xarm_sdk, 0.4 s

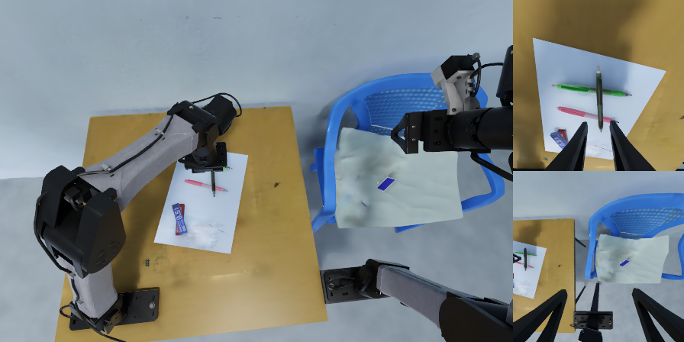R 273 -355 314, 47 1 -88, -1 -100 -2, 92. L 332 69 64, 3 1 -100, -1 -100 -1, 32. Camera 59 -4 729, 36 -8 -93, -9 -99 5
right.set_servo_cartesian([272.6, -355.0, 314.4, -179.0, -27.9, -0.8])
right.set_gripper_position(850)
left.set_servo_cartesian([332.1, 69.4, 63.6, -179.7, -1.5, -0.4])
left.set_gripper_position(294)

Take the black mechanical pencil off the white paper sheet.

left.set_servo_cartesian([325.9, 68.7, 56.4, -179.3, 0.4, 0.3])
left.set_gripper_position(285)
